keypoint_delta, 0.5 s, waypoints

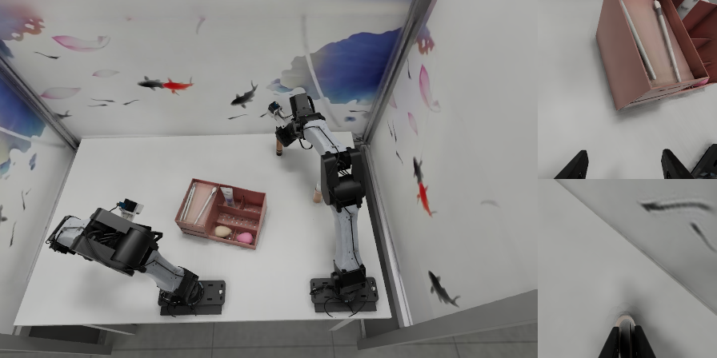R 22 881 724, -44 78 45, 72 1 70, 14. L -372 876 346, 60 64 47, 79 -38 -49, 60. Camera 990, -2 85 52, 100 2 0

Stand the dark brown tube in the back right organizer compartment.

R500495500504500503497500497 L500500500500500500500500500
